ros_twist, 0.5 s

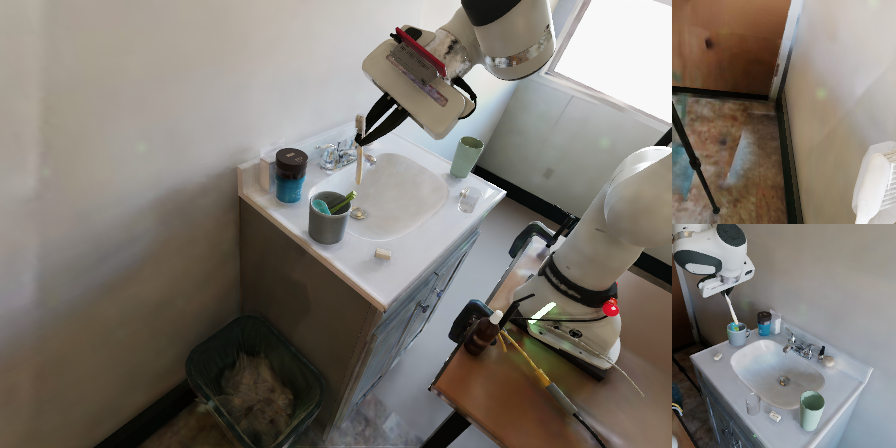R 426 239 267, 24 67 -71, 97 -12 22, 6. Camera 117 742 579, 41 -63 -66, -75 -65 15

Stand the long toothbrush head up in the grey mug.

twist: {linear: {x: 0.006, y: 0.031, z: -0.001}, angular: {x: 0.01, y: -0.01, z: -0.03}}
gripper: {position: 0.000}
